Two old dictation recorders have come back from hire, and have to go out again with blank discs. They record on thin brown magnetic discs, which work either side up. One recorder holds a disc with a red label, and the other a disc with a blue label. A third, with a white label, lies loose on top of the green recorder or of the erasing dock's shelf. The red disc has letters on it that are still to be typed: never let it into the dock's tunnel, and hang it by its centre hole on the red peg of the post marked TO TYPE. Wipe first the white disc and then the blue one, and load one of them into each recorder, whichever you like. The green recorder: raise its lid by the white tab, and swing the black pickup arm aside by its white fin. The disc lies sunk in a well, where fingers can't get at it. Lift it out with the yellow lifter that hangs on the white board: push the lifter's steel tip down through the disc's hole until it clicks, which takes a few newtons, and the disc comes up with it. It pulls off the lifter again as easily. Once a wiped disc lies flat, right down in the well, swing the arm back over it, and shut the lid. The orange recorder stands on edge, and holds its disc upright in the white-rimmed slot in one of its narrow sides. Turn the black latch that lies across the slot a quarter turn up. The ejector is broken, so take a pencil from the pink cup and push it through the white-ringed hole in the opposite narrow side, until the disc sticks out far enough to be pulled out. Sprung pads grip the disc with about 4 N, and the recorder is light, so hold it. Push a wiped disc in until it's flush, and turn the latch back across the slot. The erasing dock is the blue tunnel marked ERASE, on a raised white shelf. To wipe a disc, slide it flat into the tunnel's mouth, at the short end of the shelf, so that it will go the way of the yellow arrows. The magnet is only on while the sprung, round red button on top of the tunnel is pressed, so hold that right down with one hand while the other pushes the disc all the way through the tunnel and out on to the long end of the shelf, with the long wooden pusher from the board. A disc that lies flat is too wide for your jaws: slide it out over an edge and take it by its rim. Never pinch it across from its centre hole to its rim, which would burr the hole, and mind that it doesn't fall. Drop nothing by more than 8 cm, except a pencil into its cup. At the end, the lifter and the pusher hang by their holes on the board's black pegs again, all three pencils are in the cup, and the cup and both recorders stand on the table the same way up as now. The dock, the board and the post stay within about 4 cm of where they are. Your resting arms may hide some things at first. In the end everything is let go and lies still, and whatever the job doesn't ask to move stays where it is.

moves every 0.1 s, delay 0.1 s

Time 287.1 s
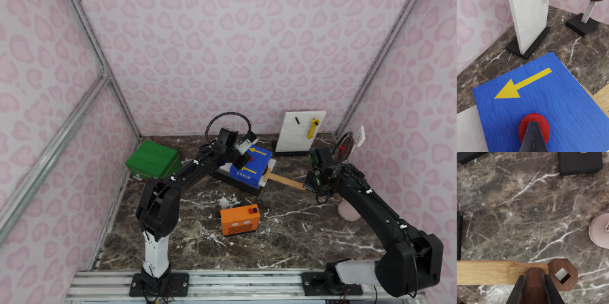C551 R584683355517591539592499462020 L523678388565562544555501417000

R499502500499501498500 L499504499
R495502502498502498500 L499504499
R493502505498503498500 L499504499
R492503505498505499500 L499504499
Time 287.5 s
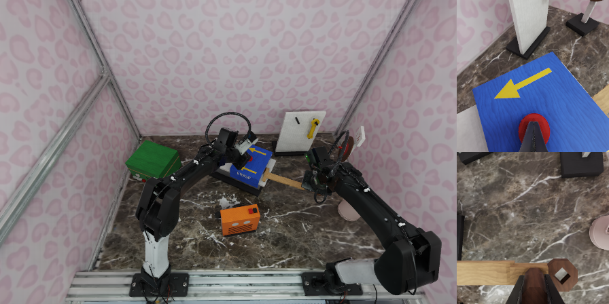C551 R582682356518590539593498463020 L523678388565562544555501417000

R494502505499506499500 L499504499
R494502504499507499500 L499504499
R493502505499507499500 L499504499
R491502507499508499500 L499504499
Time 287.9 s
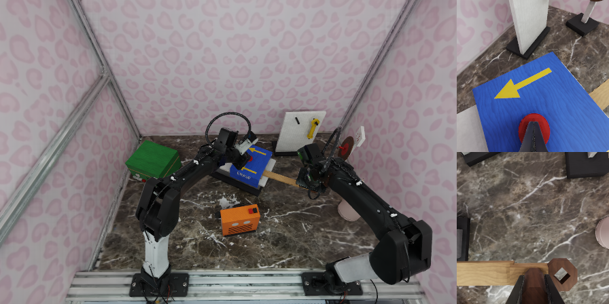C551 R579683359519591538592497460020 L523678388565562544555501417000

R487502508499507499500 L499504499
R484501509499506499500 L499504499
R482502509499505499500 L499504499
R482502508500505499500 L499504499
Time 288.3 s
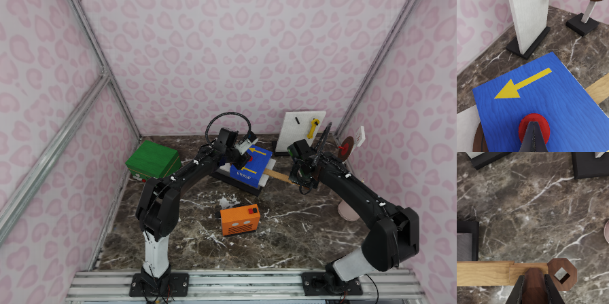C551 R572682363520591537591497458020 L523678388565562544555501417000

R482502508500505499500 L499504499
R482502508499504499500 L499504499
R481502509499504499500 L499504499
R482502508499504499500 L499504499
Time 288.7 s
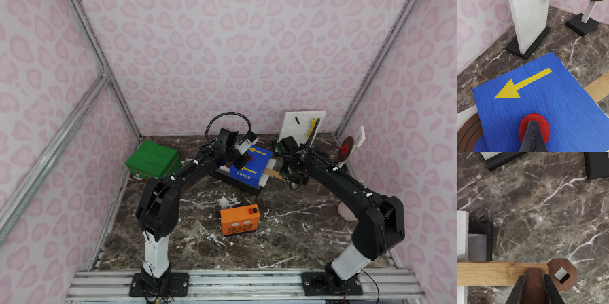C551 R564682368520591537590497457020 L523678388565562544555501417000

R482503507499504499500 L499504499
R482503507499504499500 L499504499
R482503508499504499500 L499504499
R483503508499504499500 L499504499
